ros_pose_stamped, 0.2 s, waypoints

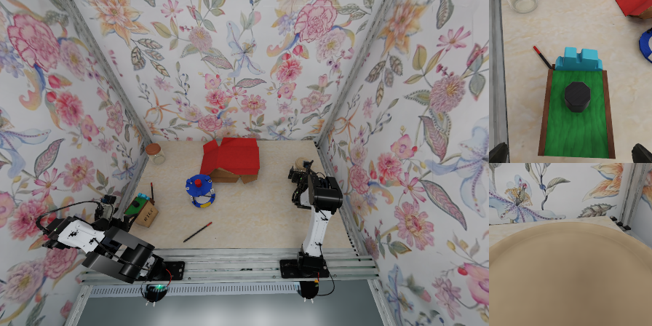R 493 -387 54, 97 -19 -18, -19 -98 0, 93. L 193 450 159, 76 -20 -62, -27 -96 -2, 94. Camera -121 -50 881, 63 -1 -78, -2 -100 0
right_pose: {position: {x: 0.4926, y: -0.3868, z: 0.0542}, orientation: {x: 0.765, y: -0.073, z: 0.637, w: 0.062}}
right_gripper: {position: 0.0931}
left_pose: {position: {x: 0.1933, y: 0.4503, z: 0.1587}, orientation: {x: 0.891, y: -0.129, z: 0.433, w: 0.049}}
left_gripper: {position: 0.0938}

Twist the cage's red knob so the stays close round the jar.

right_pose: {position: {x: 0.4918, y: -0.3876, z: 0.0456}, orientation: {x: 0.775, y: -0.074, z: 0.624, w: 0.060}}
right_gripper: {position: 0.0934}
left_pose: {position: {x: 0.1878, y: 0.4495, z: 0.1489}, orientation: {x: 0.900, y: -0.120, z: 0.415, w: 0.058}}
left_gripper: {position: 0.0945}
